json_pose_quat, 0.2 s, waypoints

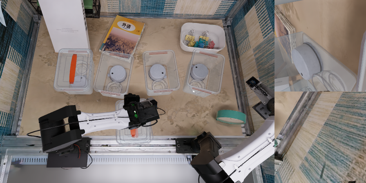R 153 -492 281, 36 -44 -82, 53 -63 57, 61. L 228 17 78, 76 11 -64, -64 2 -76, 0. Camera 1 3 877, 30 -2 -96, 0 -100 3
{"right": {"position": [0.153, -0.492, 0.281], "rotation": [0.281, 0.896, 0.328, 0.100], "gripper": 0.061}, "left": {"position": [0.228, 0.017, 0.078], "rotation": [0.335, -0.651, 0.630, -0.261], "gripper": 0.000}}

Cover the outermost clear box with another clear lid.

{"right": {"position": [0.153, -0.491, 0.281], "gripper": 0.062}, "left": {"position": [0.235, -0.002, 0.064], "rotation": [0.301, -0.654, 0.629, -0.293]}}
